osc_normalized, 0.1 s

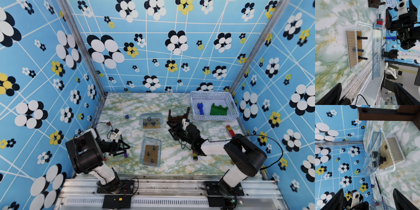R 324 -4 133, 65 71 -26, -18 -19 -97, 77. L 175 257 121, 7 -90 -43, -4 -43 90, 77. Camera -124 65 896, 64 1 -77, 1 -100 0

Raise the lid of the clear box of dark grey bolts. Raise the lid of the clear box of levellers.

[0.000, 0.000, 0.000, 0.000, 0.000, 0.000, -0.60, -0.024, -0.020, -0.004, -0.029, 0.010, 0.016, -0.61]
